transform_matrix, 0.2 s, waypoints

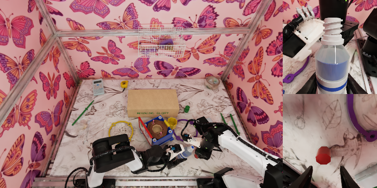R 150 -243 50, 0 -1 -100, 85 -53 1, 50. L 130 -137 79, 21 -95 -22, -98 -21 1, 47. Camera -128 62 880, 64 1 -77, 0 -100 -1
right matrix: 0.527 0.850 -0.001 0.150 0.850 -0.527 -0.015 -0.243 -0.013 0.007 -1.000 0.050; gripper: 0.050
left matrix: 0.058 -0.977 0.206 0.130 -0.215 -0.214 -0.953 -0.137 0.975 0.011 -0.223 0.079; gripper: 0.047

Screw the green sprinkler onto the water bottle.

right matrix: 0.616 0.788 -0.003 0.154 0.788 -0.616 0.002 -0.255 0.000 -0.004 -1.000 0.055; gripper: 0.051
left matrix: 0.058 -0.977 0.206 0.130 -0.213 -0.214 -0.953 -0.137 0.975 0.011 -0.221 0.079; gripper: 0.000
